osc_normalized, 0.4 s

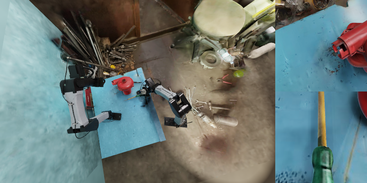R 237 41 44, -29 69 -66, 92 39 0, 23. L 273 358 304, 44 -2 -90, -3 -100 0, 92. Camera 67 -5 885, 24 9 -97, 9 -99 -7

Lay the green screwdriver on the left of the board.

[-0.355, 0.397, 0.141, 0.034, 0.028, -0.343, 1.00, 0.000, 0.000, 0.000, 0.000, 0.000, 0.000, -1.00]
